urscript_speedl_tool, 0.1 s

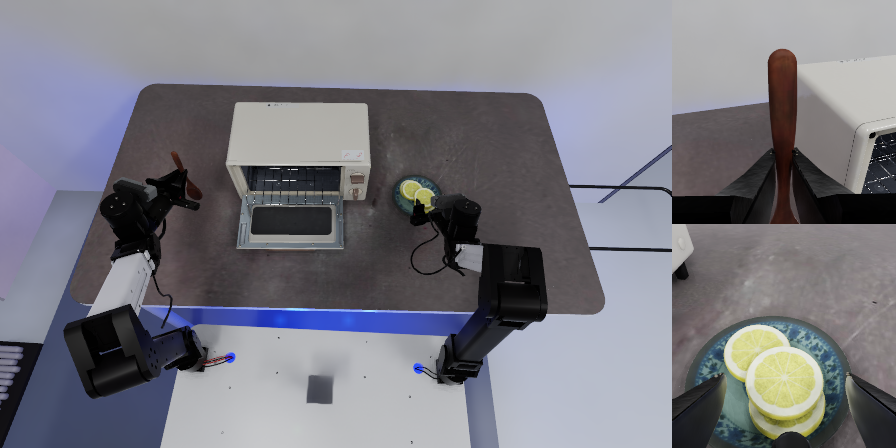R 280 877 529, -17 45 88, 98 2 18, 76. L -351 723 502, 29 15 95, 96 0 -30, 11. Camera 945, 1 89 46, 100 -2 0

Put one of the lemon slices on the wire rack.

speedl(in_tool([-0.004, 0.003, 0.012, 0.00, 0.00, 0.00]), a=5) # right
rq_move(34) # right
speedl(in_tool([0.000, 0.000, 0.000, 0.00, 0.00, 0.00]), a=5) # left
rq_move(255) # left
